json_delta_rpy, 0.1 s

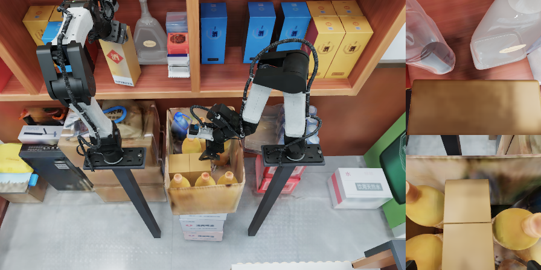R 68 8 -54, 0 65 -76, 100 1 1, 93. L 382 310 211, 59 -16 -79, -25 -97 1, 78. Camera -482 6 868, 55 0 -84, -2 -100 -1

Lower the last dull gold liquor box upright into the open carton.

{"right": {"position": {"x": 4.9, "y": -4.7, "z": 10.1}, "rotation": {"roll": 0.3, "pitch": -0.3, "yaw": -1.9}, "grip": 1.00}, "left": {"position": {"x": -5.9, "y": 0.0, "z": 4.0}, "rotation": {"roll": -0.1, "pitch": -0.9, "yaw": -0.3}, "grip": 0.39}}
